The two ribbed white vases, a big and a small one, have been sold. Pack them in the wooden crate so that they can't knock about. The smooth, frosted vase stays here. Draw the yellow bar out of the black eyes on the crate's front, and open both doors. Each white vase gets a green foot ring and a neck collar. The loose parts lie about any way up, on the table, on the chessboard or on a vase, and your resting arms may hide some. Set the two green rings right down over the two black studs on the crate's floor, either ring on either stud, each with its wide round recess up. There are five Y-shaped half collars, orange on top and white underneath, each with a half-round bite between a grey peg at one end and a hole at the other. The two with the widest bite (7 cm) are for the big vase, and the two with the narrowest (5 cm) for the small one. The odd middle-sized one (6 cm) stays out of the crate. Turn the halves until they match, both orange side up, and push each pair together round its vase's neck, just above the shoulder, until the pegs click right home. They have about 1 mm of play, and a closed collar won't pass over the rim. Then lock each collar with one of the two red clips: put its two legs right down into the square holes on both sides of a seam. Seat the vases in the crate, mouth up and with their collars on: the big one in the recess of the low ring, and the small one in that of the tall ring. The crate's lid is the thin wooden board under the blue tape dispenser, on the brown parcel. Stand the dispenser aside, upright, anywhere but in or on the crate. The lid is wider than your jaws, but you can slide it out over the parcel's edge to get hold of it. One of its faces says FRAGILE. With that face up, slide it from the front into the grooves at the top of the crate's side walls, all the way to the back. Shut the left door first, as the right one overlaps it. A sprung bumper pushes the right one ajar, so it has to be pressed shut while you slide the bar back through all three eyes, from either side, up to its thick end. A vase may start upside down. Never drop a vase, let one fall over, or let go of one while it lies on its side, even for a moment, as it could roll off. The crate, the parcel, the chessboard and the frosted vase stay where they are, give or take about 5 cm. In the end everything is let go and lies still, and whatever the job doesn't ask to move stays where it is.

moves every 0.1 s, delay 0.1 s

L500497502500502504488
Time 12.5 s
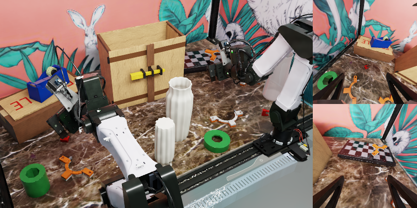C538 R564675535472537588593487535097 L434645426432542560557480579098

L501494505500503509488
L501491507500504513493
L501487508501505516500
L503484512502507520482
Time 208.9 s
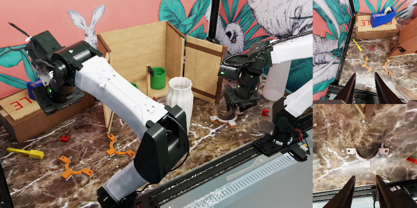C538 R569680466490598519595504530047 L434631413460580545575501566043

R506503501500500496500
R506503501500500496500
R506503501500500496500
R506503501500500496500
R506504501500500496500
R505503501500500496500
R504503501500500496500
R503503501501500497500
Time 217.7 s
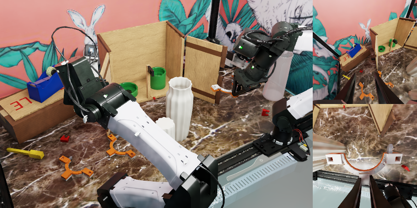C538 R566658464465592519582520554019 L454622426478535591596524514043

R462461505505489517490 L518491512509512510500
R457458505505488519490 L520490512510513511500
R454457505506488519490 L519490512510513512500
R452457505506487520490 L519489512511513512500
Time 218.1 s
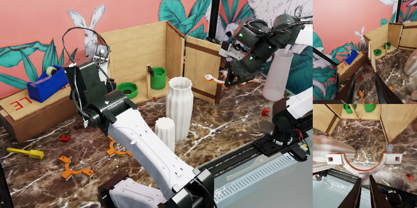C538 R558650465453586518573527562019 L460620429488527595595531503043

R450457504506487521490 L520488513511514512500
R449458505506487521490 L521488512511514512500
R446458504506486522490 L522489513511515512500
R444458503506486522490 L523490513511515512500
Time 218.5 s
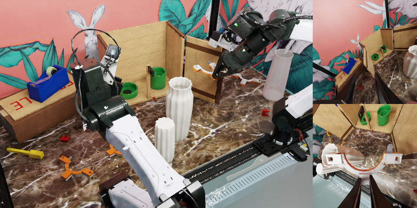C538 R547643467441579515562533571019 L466618433499519598591540493043

R445458503507486523490 L522492513510515511500
R444458502507486523490 L521491512511515512500
R442457501507485524490 L520492512511516512500
R444459501506486523490 L519494512510515511500
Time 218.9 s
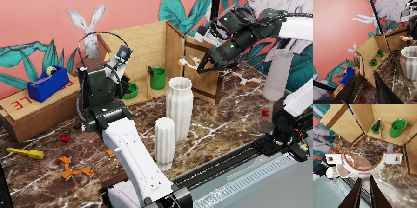C538 R533638467430571509549538579019 L473616437512510599585550485043

R444460499506485524490 L521494511510516511500
R444460498506484525490 L523494510511518512500
R450461498506485524490 L520495507510516511500
R451461497506485524490 L519495506511516512500
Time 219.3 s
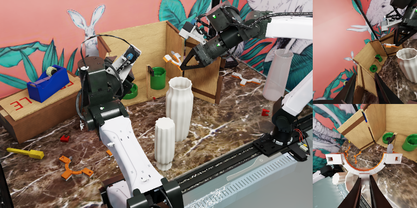C538 R520636467421561501533541585019 L478615440526504597577559477043

R454461497506485524490 L518496504511516511500
R457462496506485524490 L518496504511516511500
R467465497505489520490 L514498502508512508500
R473470498505489518490 L511499501507511508500
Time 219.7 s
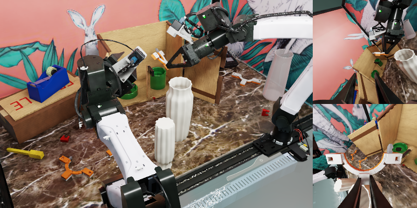C538 R509633466414551492517543589019 L482613442538499592568568473043

R477475498504490516490 L509501501506510507500
R477480499503490515490 L507503502505509506500
R479484499503491513490 L506505502504508505500
R482486498502492512490 L505505501503507505500
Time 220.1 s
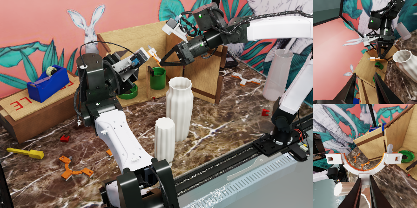C538 R504632466411544486507542590019 L485612443546496589561574471043

R486486498502493511490 L504504500503506504500
R489487499502494510490 L501506502502504503500
R490489501501495509490 L498506504502503503500
R490490502501495509490 L495508506501502503500
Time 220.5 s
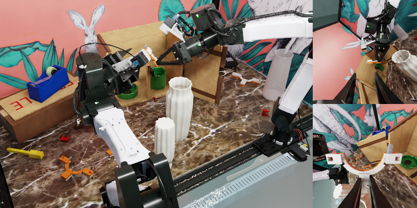C538 R501631467410539482500542591019 L486612444551495586557577471043

R491491501501496508490 L496508505
R492491500501497507490 L497507503
R493491499501497506490 L499505500
R494491499501497505490 L499504499
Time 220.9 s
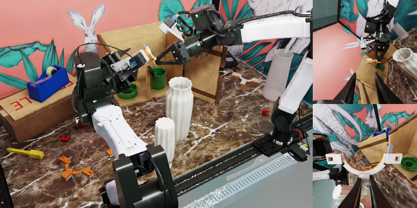C538 R501631467409537481498542591019 L485613445552495585555578471043

R494492499501498505490 L499505500
R494492499501498505490 L499505500
R494491499501498505490 L499505500
R494492499501498505490 L499505500
R494492499501498505490 L498505500
R494492499501498505490 L498505500
R494492499501498505490 L499505500
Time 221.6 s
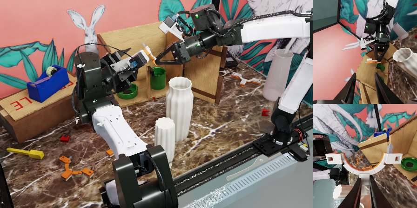C538 R501630467409536480497542591019 L485612445552495585555578471043

R494492499501498505490 L499505500
R495493500501498504490 L499505500
R496494500501499503490 L499505500
R498496500 L499505500
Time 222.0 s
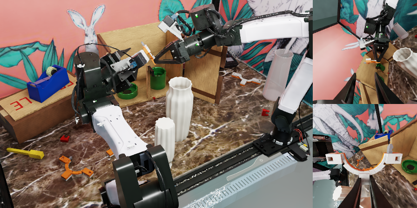C538 R499629467408534479495542591019 L485612445552495585555579471043

R499496500 L499505500
R499496500 L499505500
R499497500 L499504500
R499497500
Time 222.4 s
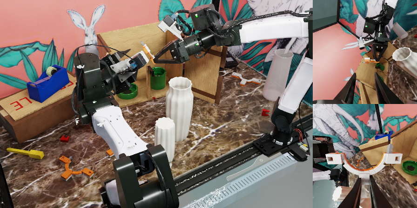C538 R499629467408533479494542591019 L485613445552495585555578470043

R499497500
R499497500
R499497500
R499498500
R499498500
R500498500
R500498500
R500498501
R500498500 L501496509502498499500
R500498500 L502493519503496498500
L506494526502497496500
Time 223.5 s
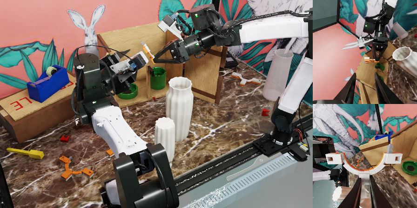C538 R499629467408533479494541591019 L485614446553495585555578471043

L507493528501497495500
L506488524503497497500
L506482520505496499500
L507479517506497500500
